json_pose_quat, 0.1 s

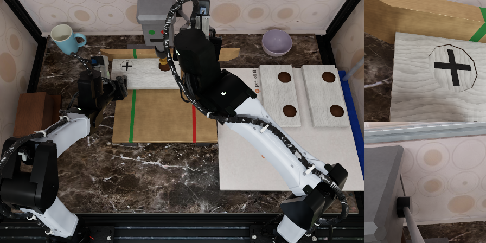R 459 -39 413, 98 0 -21, -1 -100 -6, 32. L 491 216 118, 82 -19 -54, -5 -96 27, 60. Camera -6 -15 942, 39 1 -92, 0 -100 -1
{"right": {"position": [0.459, -0.039, 0.413], "rotation": [0.022, -0.779, 0.024, -0.627], "gripper": 0.032}, "left": {"position": [0.491, 0.216, 0.118], "rotation": [0.132, 0.876, 0.041, 0.462], "gripper": 0.060}}

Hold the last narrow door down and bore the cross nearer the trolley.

{"right": {"position": [0.460, -0.038, 0.414], "rotation": [0.029, -0.790, -0.030, -0.612], "gripper": 0.000}, "left": {"position": [0.495, 0.228, 0.117], "rotation": [0.110, 0.873, 0.062, 0.472]}}
